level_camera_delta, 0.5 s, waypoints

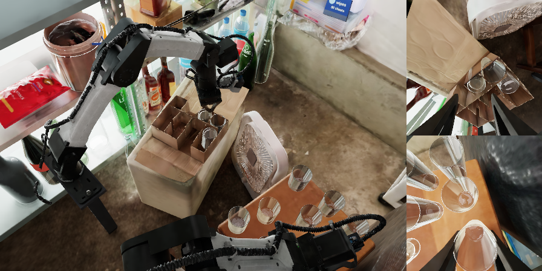R 262 787 180, 49 85 18, 33 1 -95, 50. L 21 839 695, 7 100 3, 21 1 -98, 57. Camera 960, 0 83 56, 100 0 0

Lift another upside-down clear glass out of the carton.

R498503499501500499456 L484530492495497509499
